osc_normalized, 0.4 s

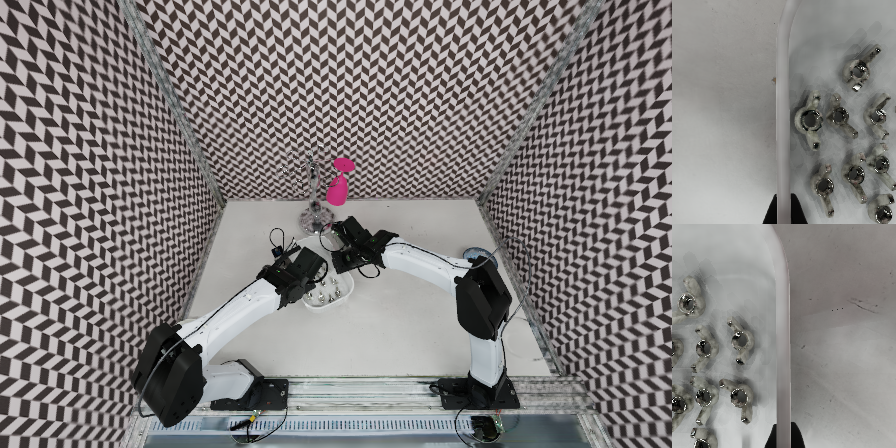R 344 63 128, 34 40 -85, 45 -86 -22, 4. L 272 195 135, 52 11 -85, 44 -88 15, 4. Camera -114 67 885, 63 0 -78, 0 -100 -1

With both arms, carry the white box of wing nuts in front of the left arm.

[0.007, 0.357, -0.008, -0.009, -0.005, 0.006, 1.00, 0.004, 0.358, -0.004, -0.006, 0.003, 0.004, 1.00]
